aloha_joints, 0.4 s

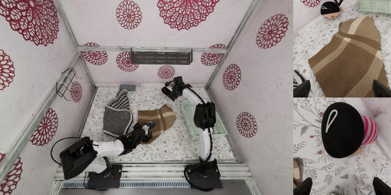R joints 12 133 116 -41 6 -37, 571 -193 115, 56 0 -83, 62 -67 41, 92. L joints -56 77 23 22 -23 9, 250 54 111, 77 -43 -47, -61 -72 -34, 92. Camera -131 63 902, 64 -1 -77, 0 -100 2
[-0.977, 1.338, 0.406, 0.383, -0.403, 0.153, 0.99, 0.211, 2.315, 2.025, -0.710, 0.108, -0.644, 0.99]

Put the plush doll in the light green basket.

[-0.977, 1.338, 0.406, 0.383, -0.403, 0.153, 1.00, 0.238, 2.364, 2.084, -0.646, 0.119, -0.683, 1.00]
